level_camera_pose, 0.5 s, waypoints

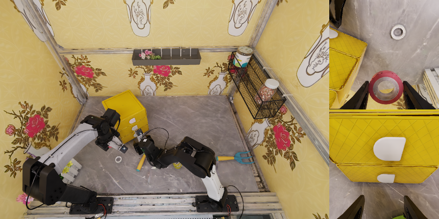R -164 822 461, -53 40 75, 82 1 58, 59. L -301 739 395, -14 97 19, -52 9 -85, 53. Camera 885, -1 76 65, 100 2 0
R459705365447540575582501558059 L425685349486597519448509415053

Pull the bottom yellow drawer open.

R459706365447541574582500558059 L424682348487597521447511416049
